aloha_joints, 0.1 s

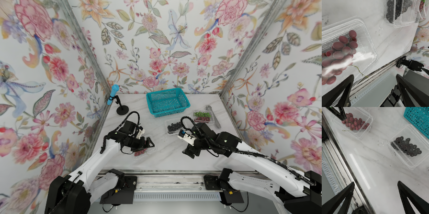R joints 47 63 54 -52 -6 -12, 172 -95 165, 24 43 -87, 87 -50 0, 88. L joints -17 65 42 -49 35 -25, 179 144 112, 5 -62 -78, 1 -78 62, 92. Camera -58 59 797, 64 0 -77, 0 -100 0
[-0.302, 1.127, 0.737, -0.850, 0.612, -0.435, 0.97, 0.823, 1.107, 0.950, -0.911, -0.106, -0.202, 0.93]

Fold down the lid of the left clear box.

[-0.303, 1.123, 0.736, -0.858, 0.604, -0.439, 0.97, 0.823, 1.108, 0.955, -0.910, -0.105, -0.200, 0.94]
